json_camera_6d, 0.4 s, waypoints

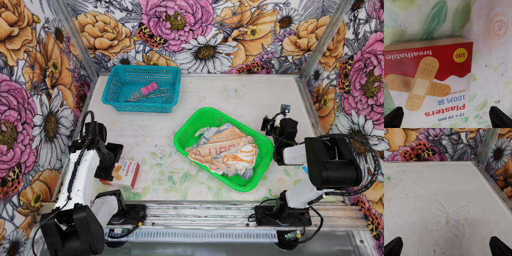R 374 -40 967, 22 -58 78, 98 13 -17, 92. L -298 142 864, 3 35 94, 20 -92 34, 91. Camera 888, 0 -55 -84
{"right": {"position": [0.374, -0.040, 0.967], "rotation": [-0.001, -0.801, -0.599, 0.976, 0.129, -0.174], "gripper": 0.092}, "left": {"position": [-0.298, 0.142, 0.864], "rotation": [-0.979, -0.180, 0.095, 0.202, -0.919, 0.337], "gripper": 0.091}}

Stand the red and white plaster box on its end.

{"right": {"position": [0.374, -0.040, 0.967], "rotation": [-0.001, -0.800, -0.600, 0.976, 0.130, -0.174], "gripper": 0.092}, "left": {"position": [-0.300, 0.153, 0.859], "rotation": [-0.989, -0.113, 0.092, 0.139, -0.919, 0.368], "gripper": 0.092}}
